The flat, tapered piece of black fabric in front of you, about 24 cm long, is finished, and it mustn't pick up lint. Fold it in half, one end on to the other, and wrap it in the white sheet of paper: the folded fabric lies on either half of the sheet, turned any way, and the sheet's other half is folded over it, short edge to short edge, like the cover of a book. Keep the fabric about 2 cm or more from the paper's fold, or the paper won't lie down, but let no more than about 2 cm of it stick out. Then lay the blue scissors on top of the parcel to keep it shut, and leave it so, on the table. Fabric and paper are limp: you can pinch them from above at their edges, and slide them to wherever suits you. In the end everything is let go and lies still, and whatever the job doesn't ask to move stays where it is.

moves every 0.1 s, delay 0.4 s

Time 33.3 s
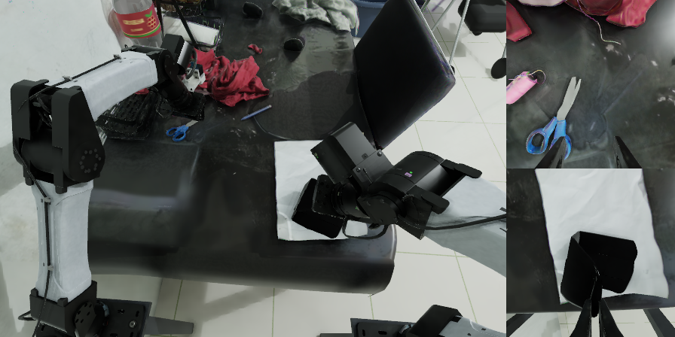C558 R534627303492591541597517480009 L453644379511595531595500467046

R495507509511487540492
R492505510513486540492
R490502511516485540492
R486498512517485535492
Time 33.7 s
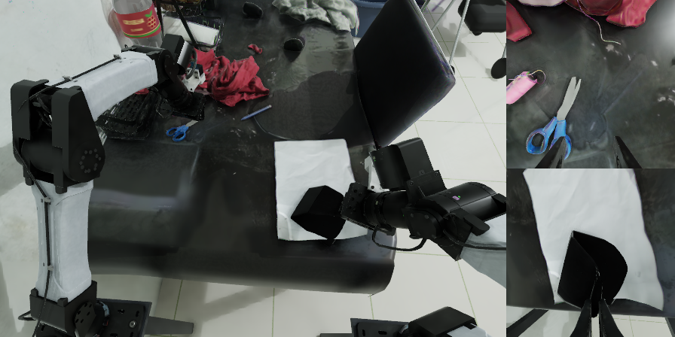C558 R544634301473587541588540474009 L453644379511595531595500467046

R486496511517486530492
R488494511518487526492
R492496511517489525493
R492493509516490519493
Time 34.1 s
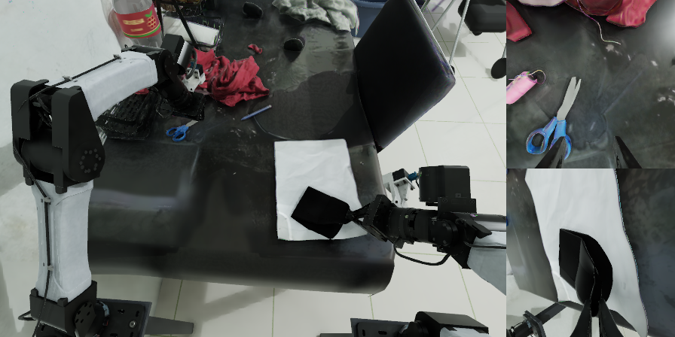C558 R550644300447574542569566470009 L453644379511595531595500467046

R490488508515490513493
R490482508516491508493
R491484506513492507493
R492487505511493507493
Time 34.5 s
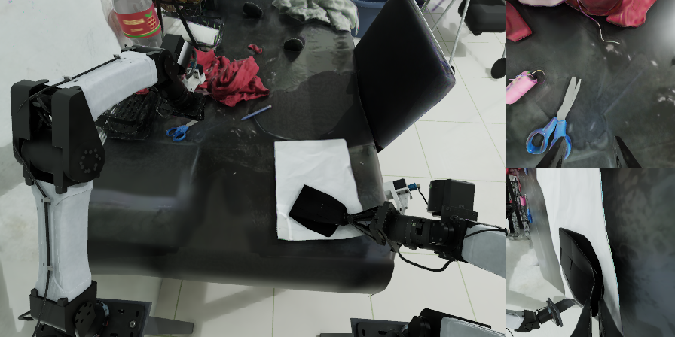C558 R550649301432559543553581474008 L453644379511595531595500467046

R492488504510494507493
R493489503508495506493
R494491502505496505493
R495494500503497504493
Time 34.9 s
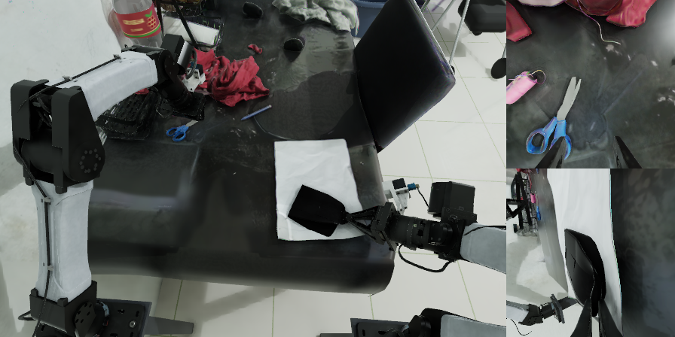C558 R549648302428554544551584480008 L453644379511595531595500467046

R497497499501498503493
R498498500
hold
hold
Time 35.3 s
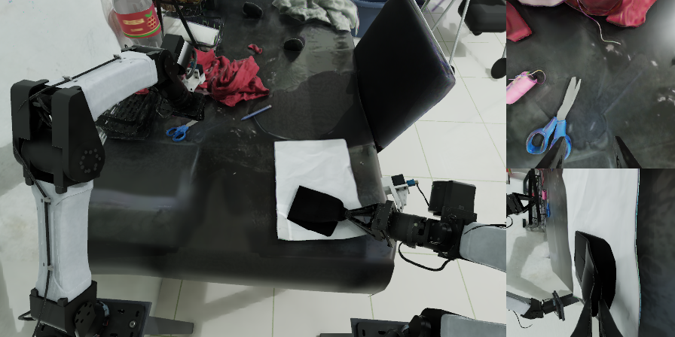C558 R548646303425548545548587488008 L453644379511595531595500467046

hold
hold
R501501502499496500493
R501501504499491500493
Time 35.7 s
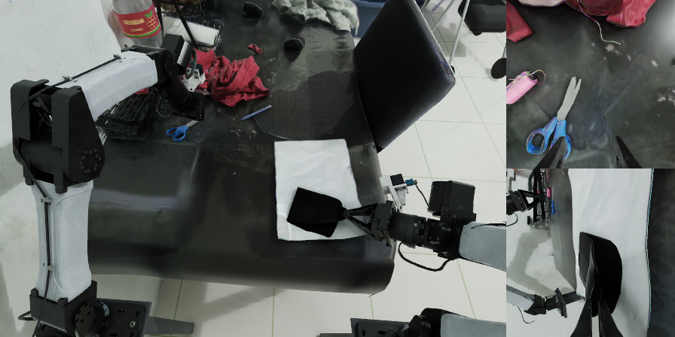C558 R547645303423545544546588490008 L453644379511595531595500467046

R502500506499487500493
R501500503499485500493
R499500498499483500493
R497501494497483501493
R497500492497483501493
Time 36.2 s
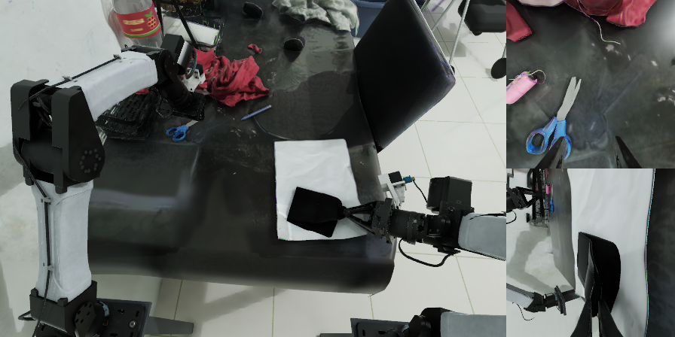C558 R548645305421546541547588492008 L453644379511595531595500467046

R497499491496483501493
R496498488495488502493
R495498486495492502493
R495499484494496502493
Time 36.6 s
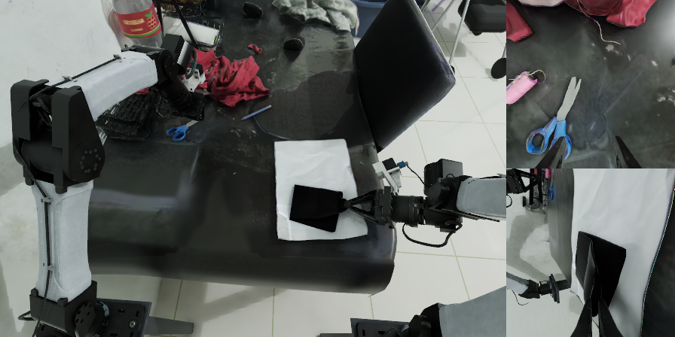C558 R549646310416546529549587502008 L453644379511595531595500467046

R495499487494497502493
R496499489494498501493
R496499490493499501493
R498499492494500501493
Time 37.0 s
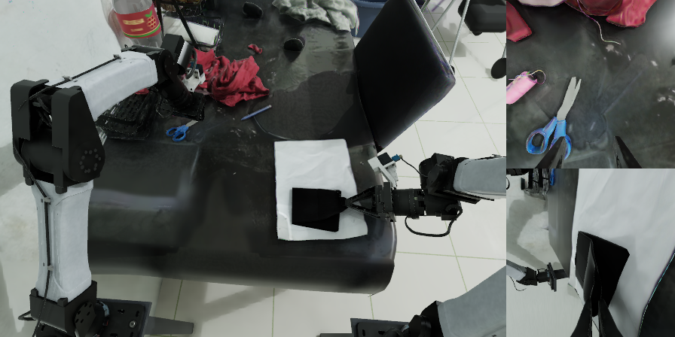C558 R549646310414546521549587509008 L453644379511595531595500467046

R499500494495500501493
R500500496497500500493
R500500498
hold
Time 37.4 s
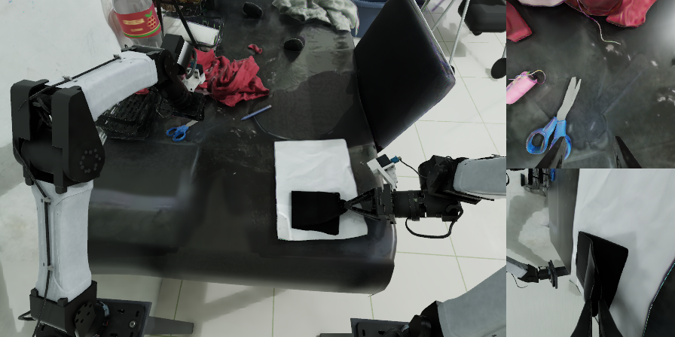C558 R549646308413546519548587508008 L453644379511595531595500467046

hold
hold
hold
R501501501500500499515
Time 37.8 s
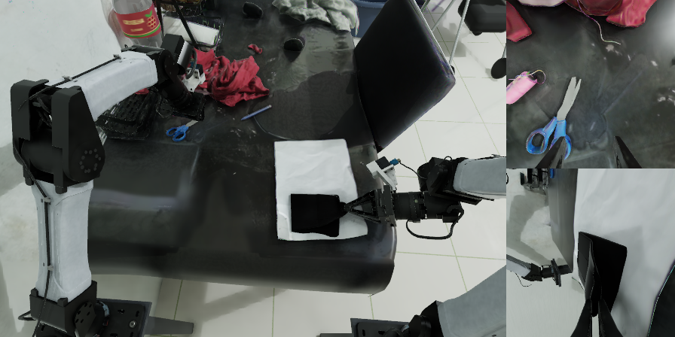C558 R548645307413545517547588505008 L453644379511595531595500467046

R500501501500500499515
R500501501500500499512
hold
hold
hold
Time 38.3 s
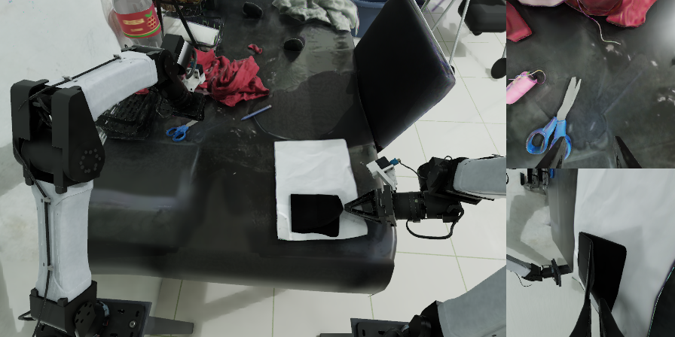C558 R548645307413545517547588505015 L453644379511595531595500467046

R509495499
R518489497
R517482496503494496500
R512479493506488491500
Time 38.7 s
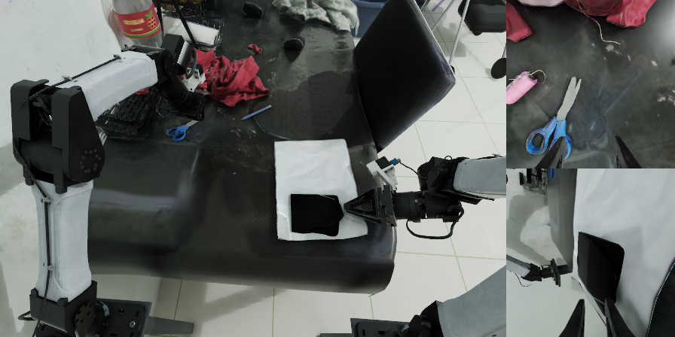C558 R548645307413546517547588505022 L453644379511595531595500467046

R501475492509479484500
R497471493512473479500
R490474504515469475500
R488483513516468473500
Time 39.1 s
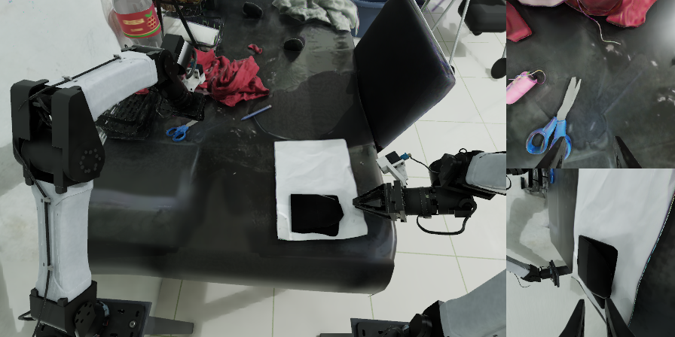C558 R554642309414548518550586508022 L453644379511595531595500467046

R486495520515468472500
R487502525515469471500
R489508529514469470500
R490511531514470469500
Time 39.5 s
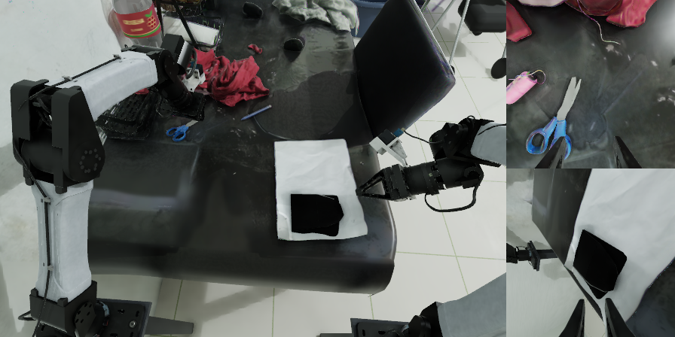C558 R553634313423564506562571533022 L453644379511595531595500467046

R492511532514470469500
R493509533515470469500
R494509535516469468500
R495509536516469467500
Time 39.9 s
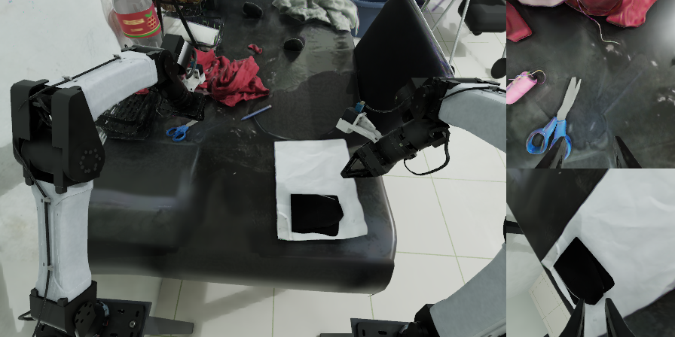C558 R546632323444583498562544565022 L453644379511595531595500467046

R496509536516469467500
R497509536516470468500
R501510532513474472500
R503510528510478476500
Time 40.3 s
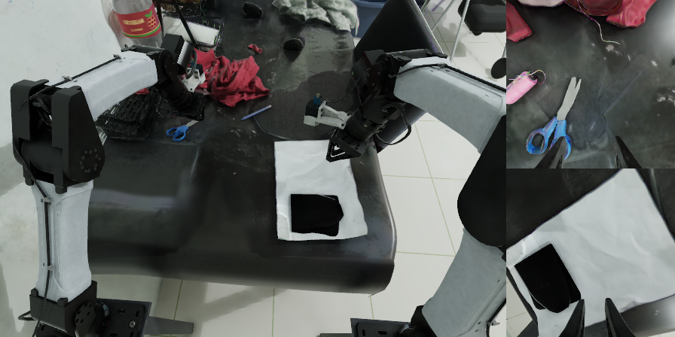C558 R540633336470595501547514587022 L453644379511595531595500467046

R503515533506483483500
R501519538503485489500
R500522537501487493500
R501524528498489494500
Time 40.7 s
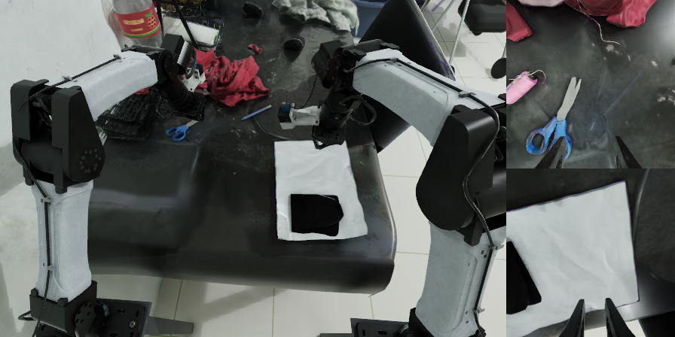C558 R536635346494599511520491597022 L453644379511595531595500467046

R504517514498492495500
R505510505498495496500
R506505499498497496500
R506504500499498496500
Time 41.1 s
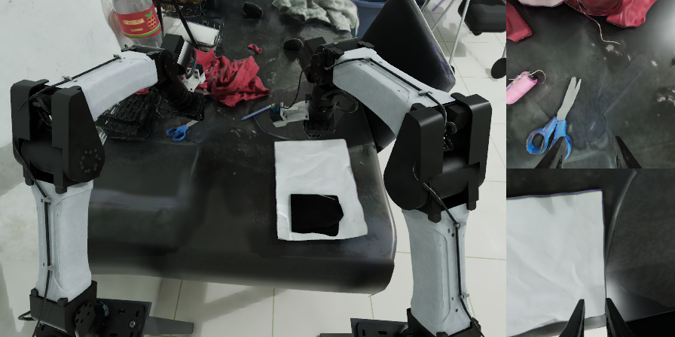C558 R534639359500599515506485599022 L453644379511595531595500467046

R506504501499498497500
R506505501499499497500
R505505501
R504504501
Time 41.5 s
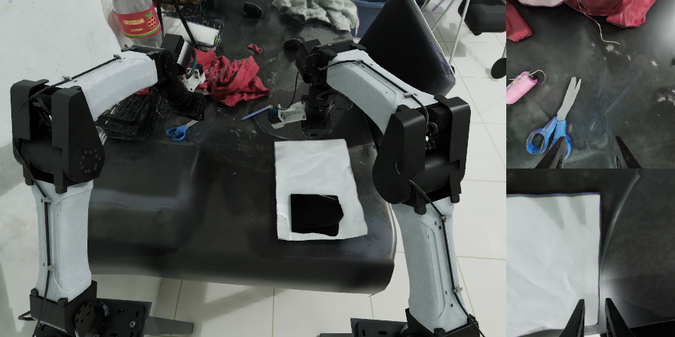C558 R533642361501599514501486599022 L453644379511595531595500467046

R503502500
hold
hold
hold
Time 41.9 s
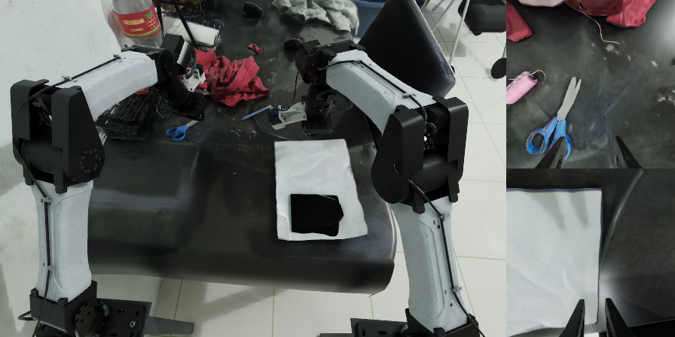C558 R534642361503599514500486599022 L453644379511595531595500467046

hold
R502510504499500498500
R505521507498500496500
R505526508497500495500
R506527504497500495500
R504520502498500497500
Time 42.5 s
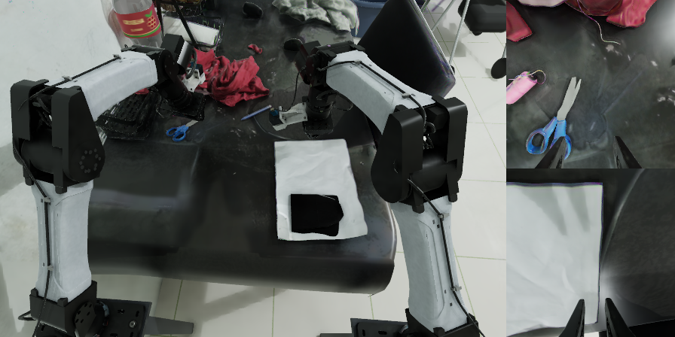C558 R535643361504599513499487599022 L453644379511595531595500467046

R502514501
R500510502
R500510501
R500509502
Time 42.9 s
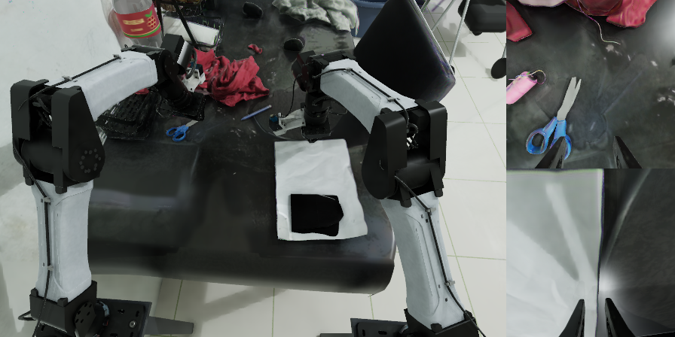C558 R536651363508599510499490599022 L453644379511595531595500467046

R500509501
R499508502
R499508502
R499506502
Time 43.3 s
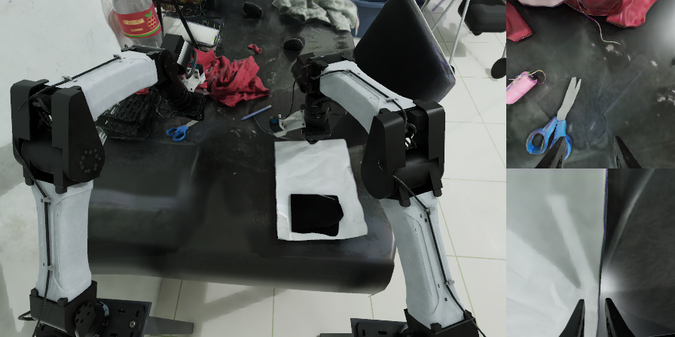C558 R537651363508599510499490600022 L453644379511595531595500467046

R499505501
R500503500
hold
hold
